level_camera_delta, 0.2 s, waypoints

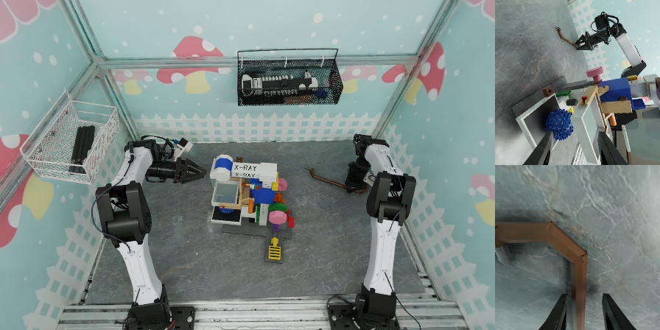R 434 870 594, -2 100 -3, -42 -3 -91, 36. L -155 683 522, 94 32 9, 33 -87 -36, 47. Camera 892, 0 77 63, 100 0 0

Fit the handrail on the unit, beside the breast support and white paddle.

R500499508505500500499 L500500500500500500501
